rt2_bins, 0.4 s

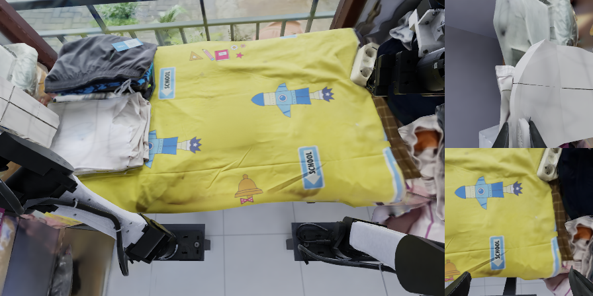R 275 -281 320, 46 -2 -89, -4 -100 0, 92. L 344 685 340, 43 70 -58, 3 -65 -76, 16. Camera -10 8 724, 38 9 -92, 0 -100 -9

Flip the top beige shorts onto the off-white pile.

0 128 128 128 128 128 128 0 128 137 126 129 129 128 255
